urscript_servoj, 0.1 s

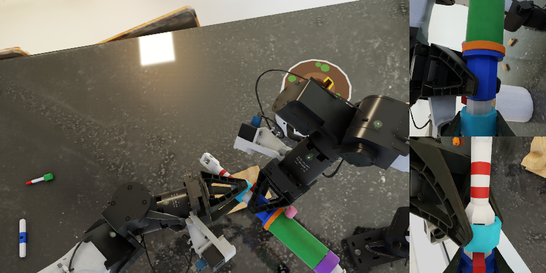R joints 45 73 68 -56 -48 32, 111 -60 255, -30 75 -59, 28 -53 -80, 30. L joints -57 78 35 40 32 81, 144 -38 252, 2 -100 -5, -19 5 -98, 34. Camera 5 8 844, 39 -2 -92, -24 -97 -8
servoj([0.7802, 1.2773, 1.1815, -0.9797, -0.8375, 0.5651]) # right
rq_move(173) # right
servoj([-0.9999, 1.3676, 0.6086, 0.6999, 0.5566, 1.4148]) # left
rq_move(162) # left

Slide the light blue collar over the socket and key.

servoj([0.7802, 1.2767, 1.1802, -0.9798, -0.8361, 0.5649]) # right
rq_move(255) # right
servoj([-0.9999, 1.3676, 0.6086, 0.7016, 0.5565, 1.4127]) # left
rq_move(100) # left
